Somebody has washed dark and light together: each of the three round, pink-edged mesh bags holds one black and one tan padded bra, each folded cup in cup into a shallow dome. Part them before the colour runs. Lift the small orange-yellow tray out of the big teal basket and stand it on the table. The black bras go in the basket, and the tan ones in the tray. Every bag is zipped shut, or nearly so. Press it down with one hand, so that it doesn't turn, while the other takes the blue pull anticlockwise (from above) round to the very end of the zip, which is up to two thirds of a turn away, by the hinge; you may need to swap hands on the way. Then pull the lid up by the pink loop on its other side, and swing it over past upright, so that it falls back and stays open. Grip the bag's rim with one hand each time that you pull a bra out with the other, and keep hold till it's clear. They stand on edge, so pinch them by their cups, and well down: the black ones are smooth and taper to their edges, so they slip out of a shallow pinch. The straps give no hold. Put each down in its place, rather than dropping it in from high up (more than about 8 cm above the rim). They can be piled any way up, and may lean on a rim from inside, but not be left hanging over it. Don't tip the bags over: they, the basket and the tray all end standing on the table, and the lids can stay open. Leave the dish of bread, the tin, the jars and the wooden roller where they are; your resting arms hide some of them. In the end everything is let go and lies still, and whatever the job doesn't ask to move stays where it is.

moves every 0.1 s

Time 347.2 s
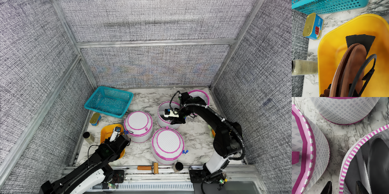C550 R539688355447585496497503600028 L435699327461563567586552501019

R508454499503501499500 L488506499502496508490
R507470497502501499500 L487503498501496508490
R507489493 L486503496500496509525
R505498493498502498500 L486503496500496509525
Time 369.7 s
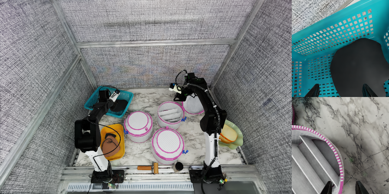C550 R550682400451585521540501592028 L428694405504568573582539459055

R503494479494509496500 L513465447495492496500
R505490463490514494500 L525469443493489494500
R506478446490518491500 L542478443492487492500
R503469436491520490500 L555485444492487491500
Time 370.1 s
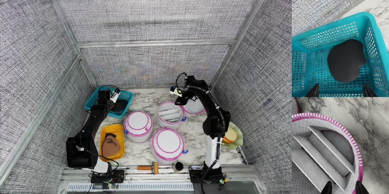C550 R552682388459590515552510585028 L439675388504567574587534465055

R504469427493521489500 L558493445492486490500
R506475424493522489500 L555496448492485490500
R508482424494523489500 L553500449493485491500
R509484426496523490500 L553502450493485492500
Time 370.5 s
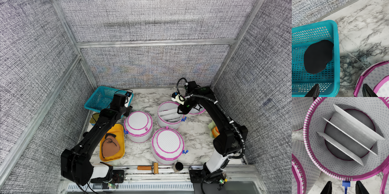C550 R552674362471594515567509573028 L463670373508569572592522468055

R509487427499521491500 L553504450495486493500
R509489428501521492500 L551503451496486494500
R508491432502519494500 L550500453499487494500
R508494436502518495500 L550497454501487494500
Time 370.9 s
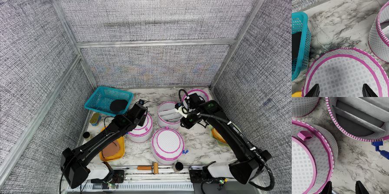C550 R553670337479596519578505562028 L486670355513571570594513470055

R507498442501516496500 L551498455503488494500
R507501446500514496500 L551503456504489495500
R506504451498512496500 L549507455506489496500
R505505455497511495500 L548506454507490495500
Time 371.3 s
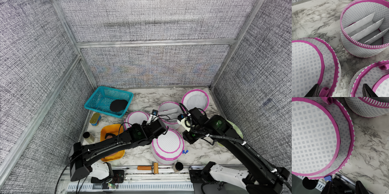C550 R553671317482596519582505556028 L508671337518568571595505471055

R504505462496509494500 L544505458509491495500
R504505467496507493500 L539504462509491494500
R504505475498505493500 L531505468509493496500
R503504479499503493500 L527505472509495497500
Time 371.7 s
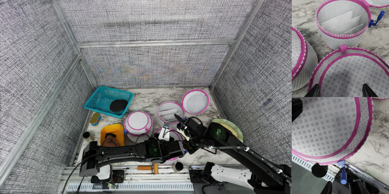C550 R552672306486598514583504555028 L524673322523563574596498472055

R505502489500502495500 L514504486508495500500
R506500497502503496500 L504502498507495502500
R506500502502503497500 L497500506506495503500
R505499503503502497500 L495499507505496504500
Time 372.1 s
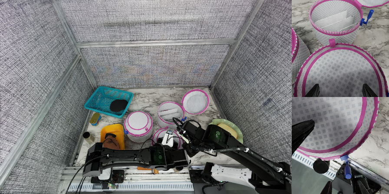C550 R552673303488598513584503554028 L528673317524561576596496473055

R505499503503501498500 L496500506505497505500
R504499503503501498500 L496500506505497505500
R503499502 L497502505504498505500
R502499501 L497503503502499504500
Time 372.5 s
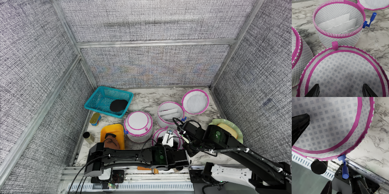C550 R553673304490598515585501553028 L527673319521559578597499475055

R501500501 L498502502
hold
hold
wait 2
R499503501 L503514496498498500500
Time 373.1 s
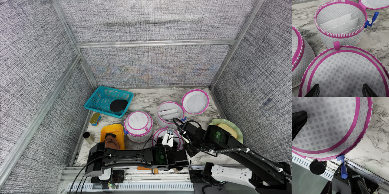C550 R553673304491598516585500553028 L527673319520559578597501475055

R498507502500499502500 L506528492497496499500
R499518501 L503542487493498504500
R498527500 L497548484490500508500
R498528499500499502500 L487557476483503514500
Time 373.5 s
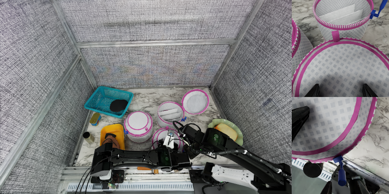C550 R556680302493599514585498553028 L527681319515561578598502479055

R497524499 L479565470478505519500
R495513501500499503500 L469581462471506527500
R494506502501499503500 L458598453464507534500
R493501502501499503500 L447609446459508541500
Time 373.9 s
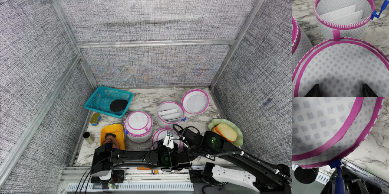C550 R556685302493599514585498553028 L527681318515561578598500481055

R494500502 L438619439454507546500
R495500502500499502472 L434617437453507547500
R495499501500499502472 L430617435453507548500
R499499506500504502490 L431617435453507548500
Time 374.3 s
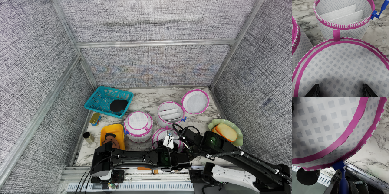C550 R556685302492599514585499553010 L527681318515561578598500481055

R502499511500508501491 L432617435453508548500
R505500519500515501491 L433617434452508547500
R507499526501521501491 L434618434452508547500
R507499534501526501491 L435618433452508546500
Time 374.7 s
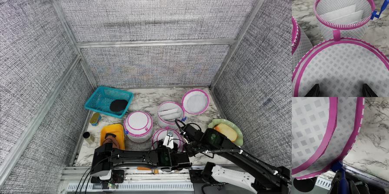C550 R558685307494599515591499541010 L527681318515561578598500481055

R506499539501529501491 L437618433452508546500
R503499545501529501491 L438618432452509545500
R499499547501527501491 L440618432452509544500
R493500547501523501491 L441618432452509544500
